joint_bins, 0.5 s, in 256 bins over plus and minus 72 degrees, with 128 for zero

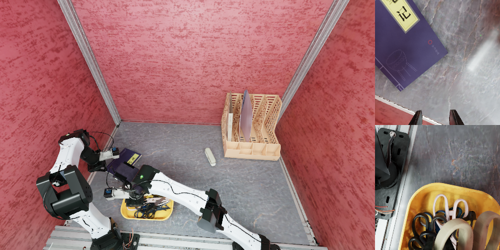R joints 72 144 151 -73 -13 -28, 135 244 142, -9 43 -90, 97 23 2, 8. L joints 30 99 84 -75 10 89, 285 435 129, 7 -15 -99, -86 -51 1, 29. Camera -86 -17 862, 69 5 -72, 7 -100 0

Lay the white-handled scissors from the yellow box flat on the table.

128 128 128 128 128 128 0 128 128 128 128 128 128 82
